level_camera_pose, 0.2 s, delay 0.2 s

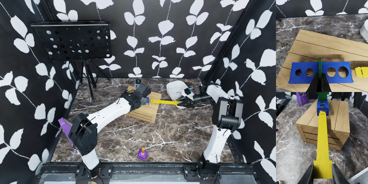R 281 728 502, -89 44 5, 5 0 100, 33. L 7 677 507, 5 70 71, 100 -1 -5, 4. Camera 871, 1 78 63, 100 -1 0
R570682375411544505505500600033 L502669377505570571600499495004

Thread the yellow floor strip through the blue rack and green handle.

R569682376411545504505501600022 L502669376503570571600501495000
